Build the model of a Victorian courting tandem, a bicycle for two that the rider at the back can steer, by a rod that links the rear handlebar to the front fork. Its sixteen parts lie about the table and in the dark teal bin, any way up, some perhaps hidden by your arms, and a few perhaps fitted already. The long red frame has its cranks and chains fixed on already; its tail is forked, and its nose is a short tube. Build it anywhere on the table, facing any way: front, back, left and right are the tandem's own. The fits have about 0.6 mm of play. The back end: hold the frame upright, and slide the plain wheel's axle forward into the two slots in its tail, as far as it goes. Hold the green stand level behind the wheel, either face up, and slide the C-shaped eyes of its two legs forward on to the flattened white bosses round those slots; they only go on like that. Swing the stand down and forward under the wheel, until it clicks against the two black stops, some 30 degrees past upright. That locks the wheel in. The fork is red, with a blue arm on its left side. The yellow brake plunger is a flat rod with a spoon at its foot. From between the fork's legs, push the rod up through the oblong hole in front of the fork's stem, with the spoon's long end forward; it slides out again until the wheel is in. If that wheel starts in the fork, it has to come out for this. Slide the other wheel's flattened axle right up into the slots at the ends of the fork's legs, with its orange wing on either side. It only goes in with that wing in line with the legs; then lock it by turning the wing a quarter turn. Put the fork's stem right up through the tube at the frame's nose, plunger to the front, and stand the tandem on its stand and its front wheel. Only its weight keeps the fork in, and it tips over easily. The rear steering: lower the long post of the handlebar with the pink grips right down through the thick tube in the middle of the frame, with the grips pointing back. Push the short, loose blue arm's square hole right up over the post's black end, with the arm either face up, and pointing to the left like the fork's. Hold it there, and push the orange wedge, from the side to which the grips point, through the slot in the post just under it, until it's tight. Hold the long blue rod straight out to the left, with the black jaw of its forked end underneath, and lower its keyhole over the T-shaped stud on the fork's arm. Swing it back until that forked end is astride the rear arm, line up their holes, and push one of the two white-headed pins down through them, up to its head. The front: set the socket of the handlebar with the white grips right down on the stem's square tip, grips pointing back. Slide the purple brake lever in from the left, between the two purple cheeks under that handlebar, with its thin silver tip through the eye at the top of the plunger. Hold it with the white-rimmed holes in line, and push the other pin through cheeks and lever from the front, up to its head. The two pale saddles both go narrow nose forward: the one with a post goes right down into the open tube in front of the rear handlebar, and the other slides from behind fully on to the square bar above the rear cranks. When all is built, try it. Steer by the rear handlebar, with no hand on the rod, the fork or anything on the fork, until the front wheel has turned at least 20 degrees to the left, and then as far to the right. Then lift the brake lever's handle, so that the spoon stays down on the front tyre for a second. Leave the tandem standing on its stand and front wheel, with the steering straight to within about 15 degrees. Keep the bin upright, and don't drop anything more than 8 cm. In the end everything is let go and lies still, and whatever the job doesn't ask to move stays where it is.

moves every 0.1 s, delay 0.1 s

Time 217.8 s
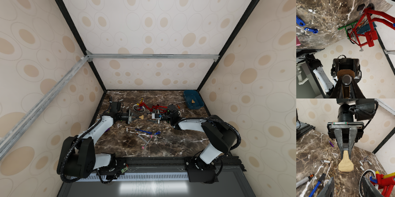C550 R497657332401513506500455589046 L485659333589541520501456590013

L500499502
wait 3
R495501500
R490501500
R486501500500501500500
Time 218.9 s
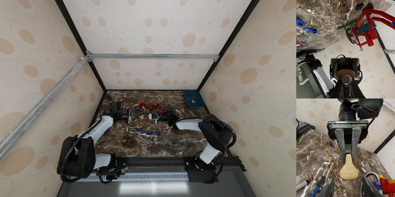C550 R492658332401514507499455589046 L485659333589541520501455589013

R493498501
R493498501
R493498502
R493498502
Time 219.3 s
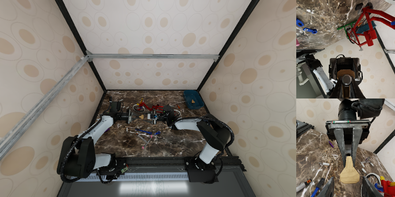C550 R490659332401514507500455589046 L485659333589541520501455589013

R495498501
R497498501
R499497501
R500497501
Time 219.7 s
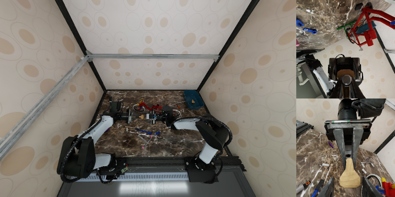C550 R488659332401515507500455589046 L485659333589540520501454589013

R500497501
R500497501
R500497501
R500497501
R500497501
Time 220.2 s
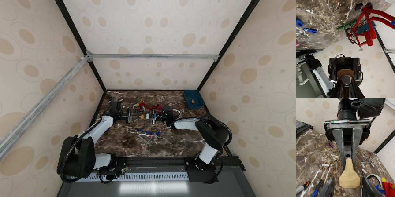C550 R488659332401514507500455590046 L485659333589540520501454589013

R500498500
hold
hold
hold
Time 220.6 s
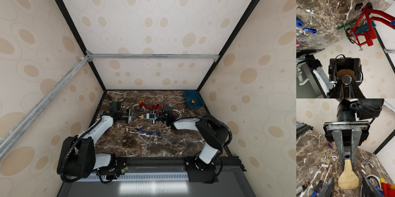C550 R488658333401513507500455589046 L485659333589540520501454589013

hold
R500500500499500499460
R500500500499500499460
R500500500499500499470
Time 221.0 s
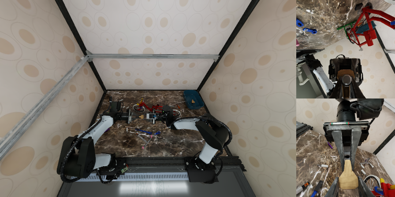C550 R488658333401513507501455589031 L485659333589541520501454589013

R500500500499500499470
R500500500499500499470
hold
hold
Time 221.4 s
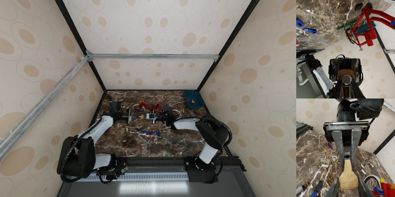C550 R488658333401513507500455589031 L485659333589541520500455589013

hold
hold
hold
L500500499501500500524
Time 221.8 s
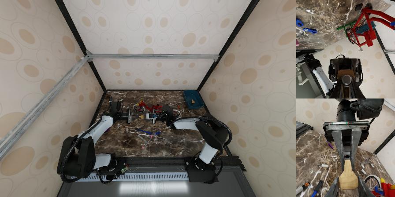C550 R488658333401514507500455590031 L485659334589541520500455589013

L500500499500500500524
L500500499500500500520
R500496499
R500494499503500502490
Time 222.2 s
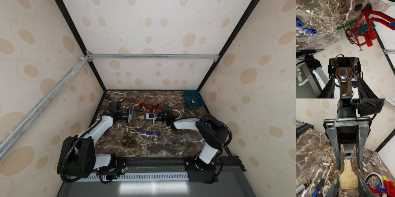C550 R488660333402516507500457590031 L485659334589541521500455589036

R500494499503500502490
R500494499503500502490 L497498498
R500495499503499502490 L494497497
R501495500 L490495496
R501497499 L487493495
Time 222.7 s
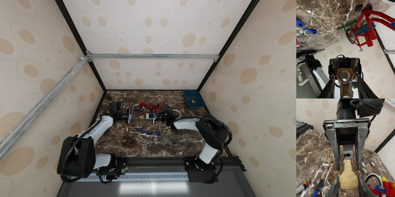C550 R488659333401515507500456590031 L484659333589541521500455589036

R501498499 L487491495
L490490493
L492490491500502497500
R501502499 L493490490500503497500
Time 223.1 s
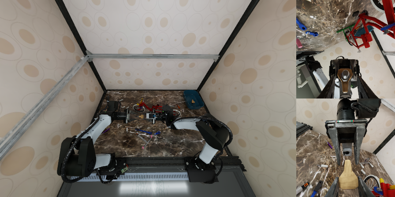C550 R488658333401514508501455589031 L480659334588543522500455589036

R501503499 L493489491500503497500
R501503499 L494488491500503496500
R501503499 L496490492500503496500
R500503500 L499492491499503496500
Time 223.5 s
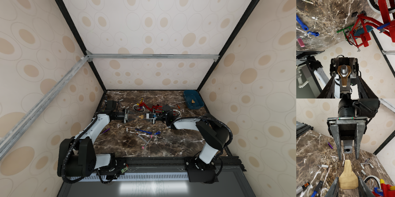C550 R488658332401514507500455589031 L478657333587543522500454589036

R500502500 L501492492499502496500
L501492494499502496500
L501492494499502496500
L501492494499502496500
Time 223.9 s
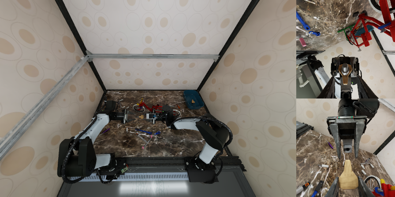C550 R488658332401514507500455589031 L477657333588543521501454589036

L501493496500501497500
L501495497
L501497498
hold
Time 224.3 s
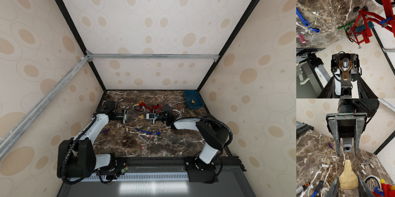C550 R488658332401514507500455589031 L478655332589541521501454589036

hold
hold
L499502500
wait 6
R509497501
R518493502
R530486501
R539478500
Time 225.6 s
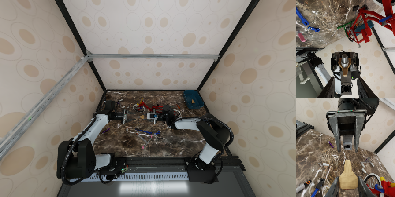C550 R492658333401515507500456590031 L478655331589540521500454589036

R530480498
R529482498499499499490
R531487501496500496490
R530490501495500496490
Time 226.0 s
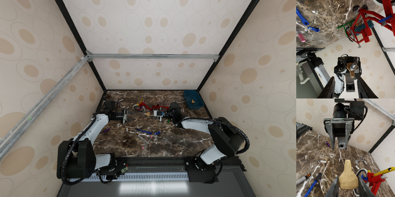C550 R502650335401514509502455589031 L478655331589540521500454589036

R524489513493503494490
R513491521490503492490
R503492532487505489490
R499492539486507487490
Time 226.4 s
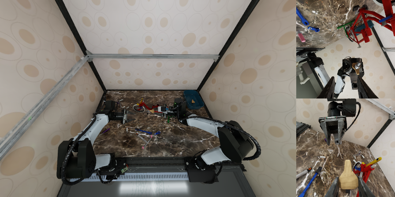C550 R508645340403518513504458591031 L478655331589540521500454589036

R497504540483509484490
R497515539481511481490
R501519536481511480490
R504518533482511479490
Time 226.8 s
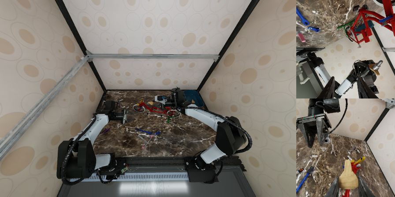C550 R505640354407533518507469595031 L478655331589540521500454589036

R507517527482510479490
R510517523482510478490
R514518517482509477490
R518520512482509477490
